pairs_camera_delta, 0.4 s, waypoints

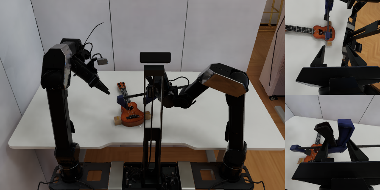R 57 -46 1151, -23 -36 91, 97 -18 17, 52. L -154 -21 1097, 71 60 36, 24 27 -93, 69. Camera 822, 0 -80 -60

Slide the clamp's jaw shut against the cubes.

R: position x=-5 y=-2 z=-11 rotation rx=+1.5 ry=-2.0 rz=+1.0 grip=-40 | L: position x=+0 y=+0 z=+0 grip=+1
